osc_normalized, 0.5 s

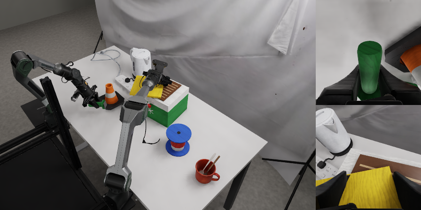R 536 56 190, 59 50 -63, 50 -84 -20, 75. L 212 216 80, 30 -36 -88, 77 63 0, 28. Camera -230 -798 1037, 49 55 -68, 75 -67 0

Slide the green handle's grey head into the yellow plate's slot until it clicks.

[-0.006, -0.002, 0.081, 0.000, 0.000, 0.000, -0.53, 0.000, 0.000, 0.000, 0.000, 0.000, 0.000, 0.68]
